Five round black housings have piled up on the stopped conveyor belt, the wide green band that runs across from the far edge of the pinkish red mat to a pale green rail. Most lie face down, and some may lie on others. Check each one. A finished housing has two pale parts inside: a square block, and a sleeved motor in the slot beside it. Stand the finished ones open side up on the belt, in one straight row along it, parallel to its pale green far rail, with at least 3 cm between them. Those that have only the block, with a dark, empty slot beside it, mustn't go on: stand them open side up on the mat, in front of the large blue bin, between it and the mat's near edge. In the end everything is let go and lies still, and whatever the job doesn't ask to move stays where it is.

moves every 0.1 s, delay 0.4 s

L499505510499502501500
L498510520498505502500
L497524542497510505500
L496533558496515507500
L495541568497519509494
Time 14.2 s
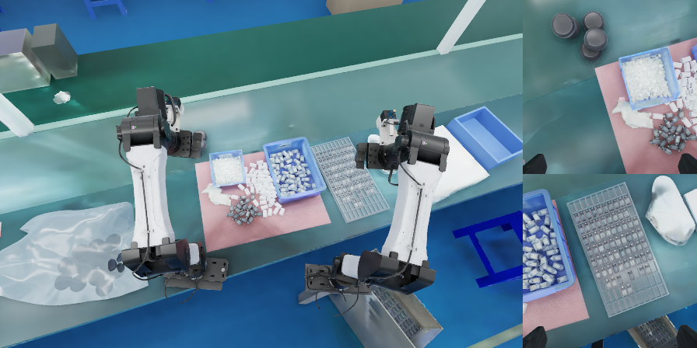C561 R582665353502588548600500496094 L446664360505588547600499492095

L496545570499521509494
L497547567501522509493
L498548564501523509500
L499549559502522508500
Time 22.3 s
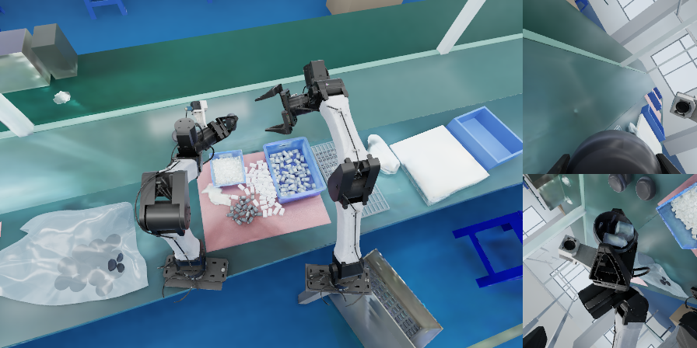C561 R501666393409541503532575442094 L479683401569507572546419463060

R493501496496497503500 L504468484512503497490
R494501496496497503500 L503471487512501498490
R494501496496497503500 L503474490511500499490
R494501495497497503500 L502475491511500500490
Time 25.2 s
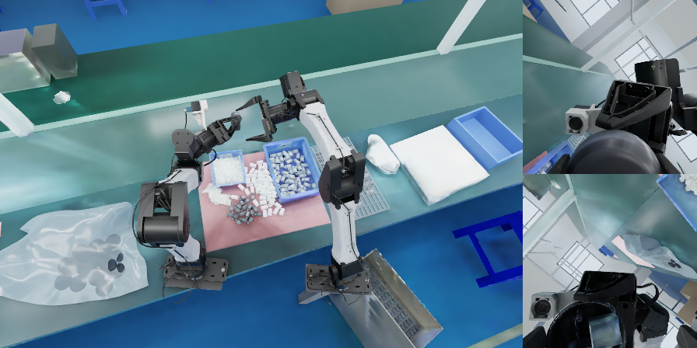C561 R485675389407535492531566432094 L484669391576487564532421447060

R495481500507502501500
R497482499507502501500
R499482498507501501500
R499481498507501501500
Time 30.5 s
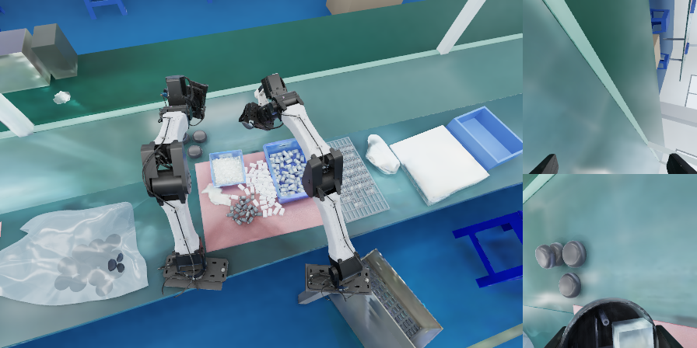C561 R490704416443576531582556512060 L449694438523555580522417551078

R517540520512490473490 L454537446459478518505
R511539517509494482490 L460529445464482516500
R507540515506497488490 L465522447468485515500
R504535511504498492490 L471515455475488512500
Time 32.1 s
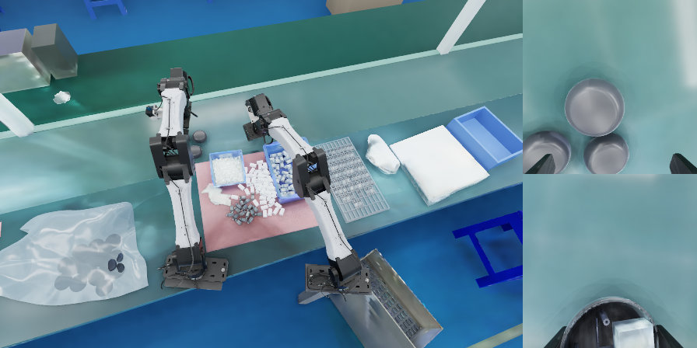C561 R496731427475585546590503542060 L426714418476596517501483598083

R501503500 L500501498
R501503500
R501503499
R500503499
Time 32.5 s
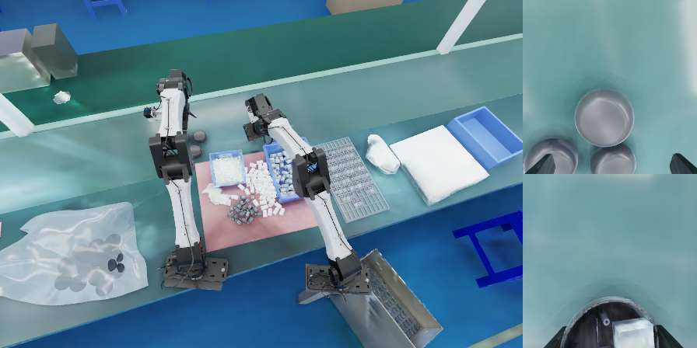C561 R497731428477585547590501543060 L424715417474596513499486599083

R500503499
hold
hold
hold
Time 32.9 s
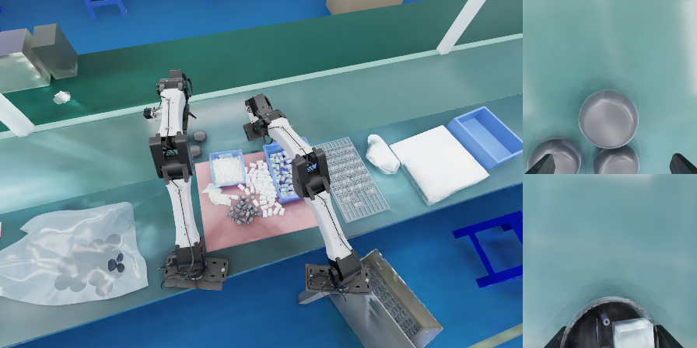C561 R497732428477585548590500543060 L424715416473596512499487599083

R500499500500500500520 L501505501503498504500
R500499500500500500519 L502510502506496508500
R500498500500500500514 L502515499508494511500
R500498500 L502505503513494512500
R501486498 L500492511517495510500
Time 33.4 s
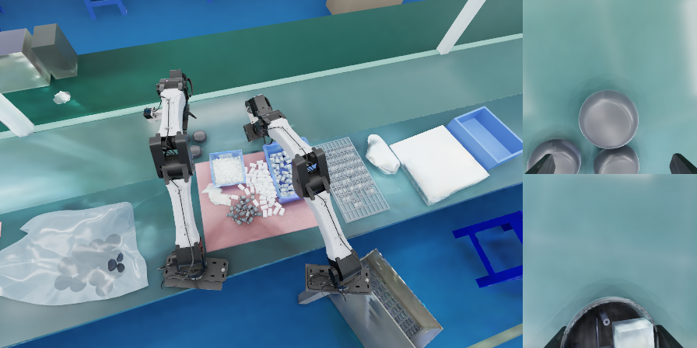C561 R497732427478585547590500543062 L424715416473596512499487599083

R502473496 L496486516517496508500
R503460494 L493489518514497505500
R503447493 L493494515510498503500
R502447494 L494499511507499502500
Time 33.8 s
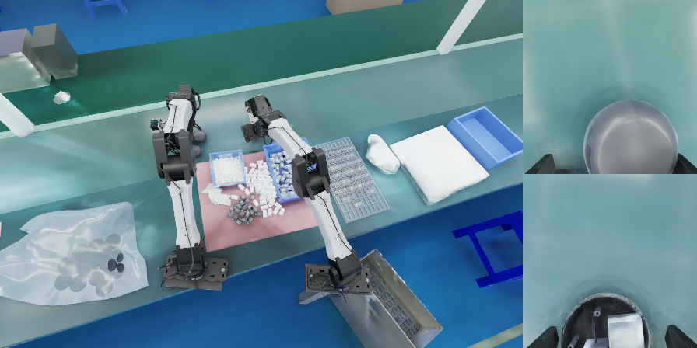C561 R497732427478585547590500543078 L425728412465593507495490599083

R503453493 L493504507505499502500
R503460493 L493507504503499501500
R503467493 L494508502
R503473493 L496507501
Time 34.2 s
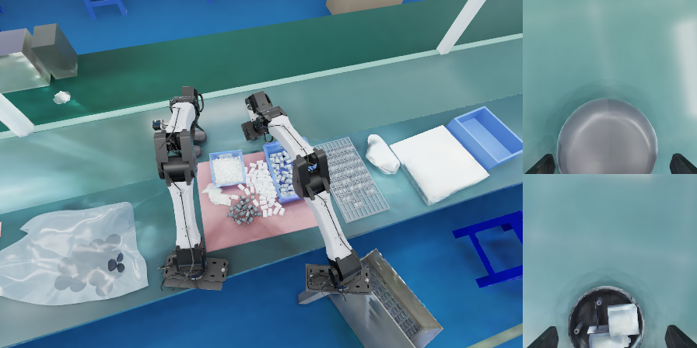C561 R497727427478586546590500543078 L424729416461591515494481598083

R501475496 L497507499
R501476497 L498507498
R501476498 L498507497
R500476499 L498507497
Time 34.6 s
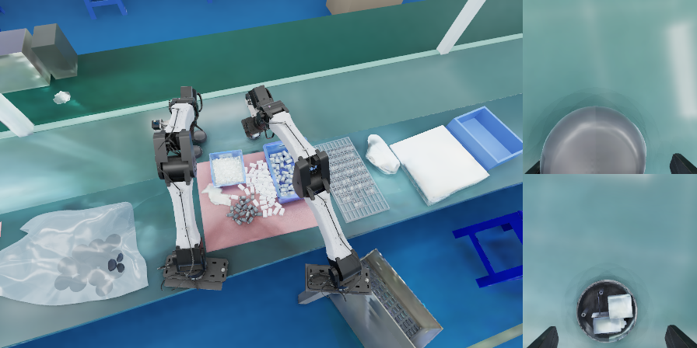C561 R498721426478586546590500543078 L423729418460590518493477597083

R500476499 L498507497
R500477499 L499506498
R500480499 L499503499
R500483500
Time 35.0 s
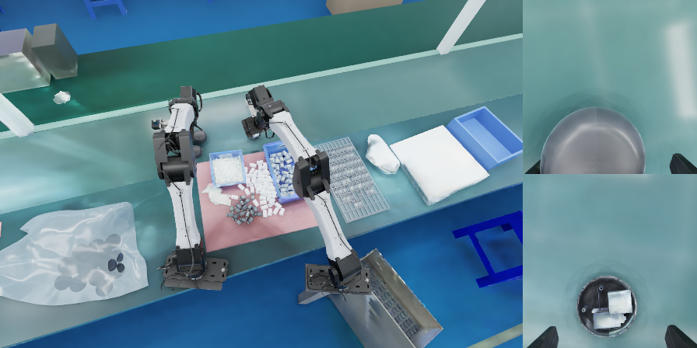C561 R498721425479587545590500543078 L423729418460590519493476597083

R500489500
hold
R500504500
R500504500
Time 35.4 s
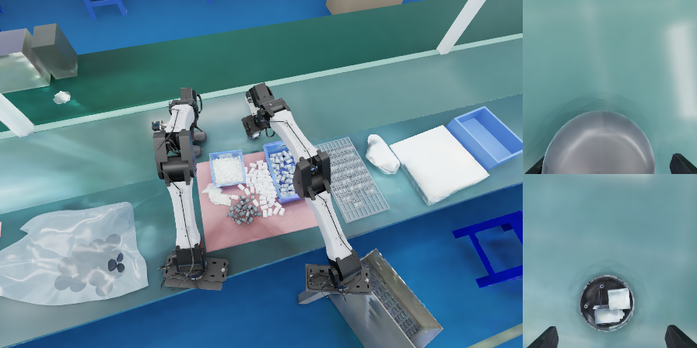C561 R498717425478586546590500543078 L422731417460590518493477597083

R500504500
R499504500
R500504500
R500504500
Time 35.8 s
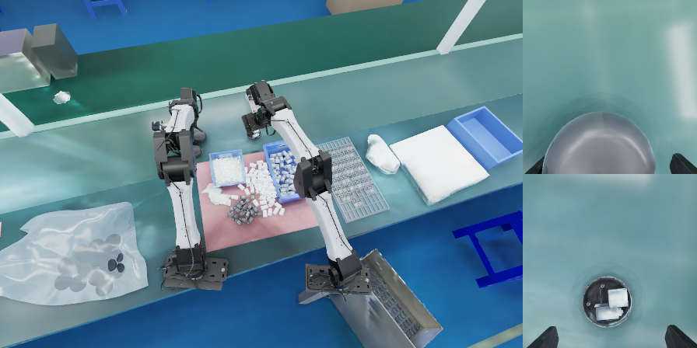C561 R498714425477585547590500543078 L422731417459590518493477597083

R500503501
R500503501
R500503501
R500503500 L500500500500500500467
R500503501 L500500499500500500467
R500503500 L500500499500500500482
R500503500 L500500500500501500492
R500503500 L500500500500501500492
R500503500 L500500500500500500492
R498501497497502504500 L500488500
